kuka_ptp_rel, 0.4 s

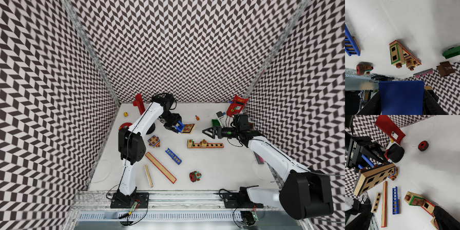R joints 6 79 52 -18 -52 9, 325 -134 189, 34 83 -43, 51 -55 -66, 87. L joints -26 123 121 -81 35 -84, 354 34 171, -16 -55 -82, 84 -51 18, 52. Camera -44 66 797, 63 1 -78, 0 -100 -1

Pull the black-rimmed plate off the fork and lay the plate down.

R: PTP_REL {A1 3.29, A2 1.34, A3 -10.50, A4 28.21, A5 -0.12, A6 -5.81}
R: GRIP(89.6)
L: PTP_REL {A1 0.88, A2 -6.24, A3 -13.87, A4 11.04, A5 10.18, A6 -3.85}
L: GRIP(11.1)
